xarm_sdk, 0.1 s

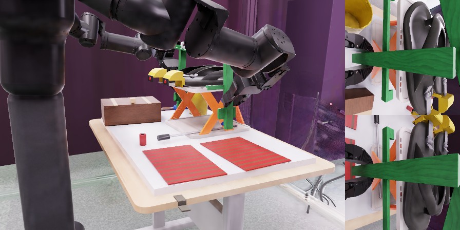R 548 -122 132, -5 76 -65, 100 6 -1, 26. L 528 238 134, 5 -76 -65, -100 -6 -1, 26. Camera 0 -954 336, 37 90 -24, 92 -38 0
right.set_servo_cartesian([548.2, -122.2, 132.3, -179.3, -49.4, 93.0])
right.set_gripper_position(233)
left.set_servo_cartesian([528.4, 238.0, 133.7, -179.6, -49.6, -87.2])
left.set_gripper_position(233)

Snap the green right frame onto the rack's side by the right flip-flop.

right.set_servo_cartesian([547.2, -117.4, 134.6, -179.6, -49.8, 93.1])
right.set_gripper_position(0)
left.set_servo_cartesian([527.0, 231.9, 135.1, -179.7, -50.0, -87.1])
left.set_gripper_position(0)
